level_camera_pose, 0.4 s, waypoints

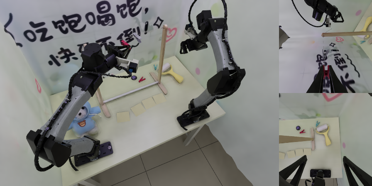R 281 576 716, -17 88 44, 94 0 35, 93. L -51 437 554, 64 3 76, -2 100 -2, 15. Camera 878, 0 81 58, 100 0 0
R570644429483588544594500535093 L487609388564503576498600498015

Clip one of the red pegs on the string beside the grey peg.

L486608389563502578499600499010
